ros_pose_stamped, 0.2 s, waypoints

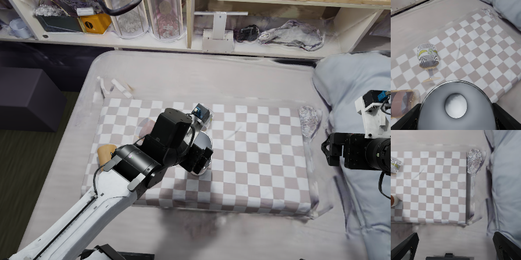R 280 -292 309, 47 4 -88, 2 -100 -3, 94. L 312 40 215, 53 -42 -74, -59 -81 3, 83. Camera 52 27 816, 44 3 -90, 6 -100 0
right_pose: {position: {x: 0.2800, y: -0.2920, z: 0.3089}, orientation: {x: -0.971, y: -0.008, z: -0.240, w: 0.019}}
right_gripper: {position: 0.0941}
left_pose: {position: {x: 0.3117, y: 0.0401, z: 0.2147}, orientation: {x: 0.888, y: -0.284, z: 0.339, w: 0.128}}
left_gripper: {position: 0.0830}

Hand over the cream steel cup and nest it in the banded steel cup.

right_pose: {position: {x: 0.2803, y: -0.2908, z: 0.3086}, orientation: {x: -0.971, y: -0.011, z: -0.236, w: 0.021}}
right_gripper: {position: 0.0946}
left_pose: {position: {x: 0.3209, y: 0.0326, z: 0.2132}, orientation: {x: 0.866, y: -0.305, z: 0.377, w: 0.122}}
left_gripper: {position: 0.0629}
